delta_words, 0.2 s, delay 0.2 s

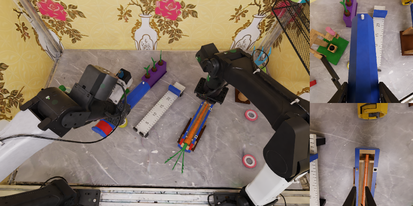R 188 587 337, 4 99 10, 87 1 -49, 12. L -119 493 262, 26 84 47, 85 3 -53, 48. Camera 726, -2 87 49, 100 2 0

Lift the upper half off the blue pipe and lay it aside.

R right 1 up 7 near 16 cw 2 open 1 L left 61 down 8 near 19 tipnear 6 cw 3 close 44
